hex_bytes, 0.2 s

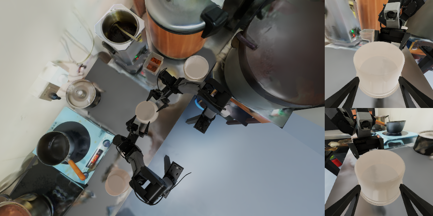R -55 966 142, -71 32 -63, -65 4 76, 87. L -121 971 52, 41 25 88, 91 -5 -41, 88. Camera 1055, 0 99 13, 100 0 0

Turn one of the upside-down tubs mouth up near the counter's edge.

91B7F4782893803ABE0F79348187FA7607F955B0DF
